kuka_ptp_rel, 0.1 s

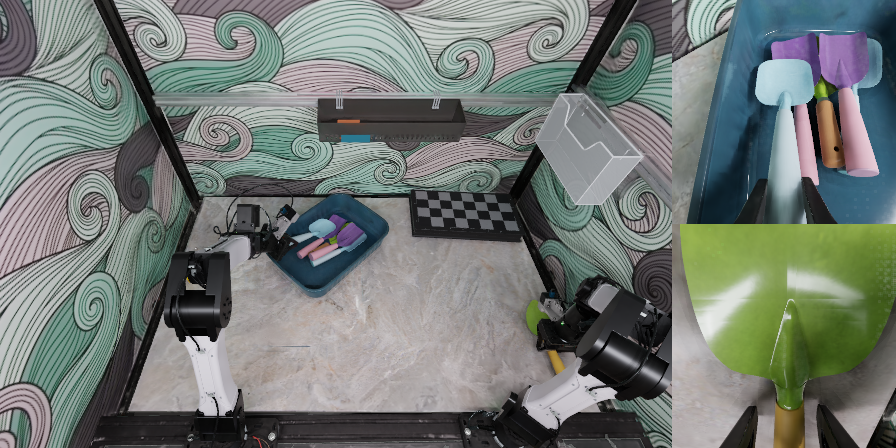R joints -40 97 52 -49 3 -37, 184 -475 15, -6 2 -100, -7 -100 -1, 44. L joints -1 115 74 -10 33 33, 490 203 77, 52 -55 -65, -72 -69 1, 25. Camera -127 75 884, 65 -1 -76, -1 -100 0

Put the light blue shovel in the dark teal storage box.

R: GRIP(44.2)
L: PTP_REL {A1 0.00, A2 0.00, A3 0.09, A4 0.00, A5 0.00, A6 0.00}
L: GRIP(0.0)
